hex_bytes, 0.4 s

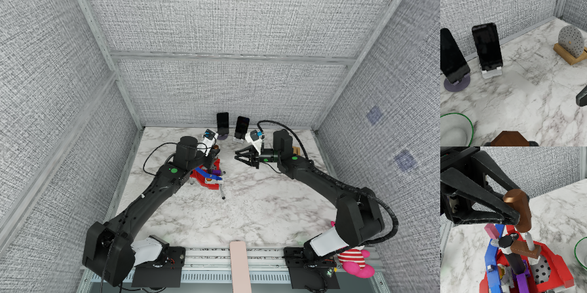R 89 621 439, -96 22 15, 21 26 94, 24. L -6 605 457, 59 39 70, 76 0 -65, 22. Camera 882, 2 79 62, 100 -2 0

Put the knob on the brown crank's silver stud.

800800800800800800C227DA80480D800800800FFF
